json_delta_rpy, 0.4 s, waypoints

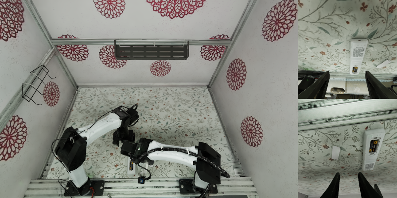R 124 -14 98, 17 -2 -99, 11 99 0, 39. L 209 99 96, -21 0 -98, 4 -100 -1, 73. Camera -107 -26 915, 62 -2 -78, -2 -100 1

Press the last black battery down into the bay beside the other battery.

{"done": true}
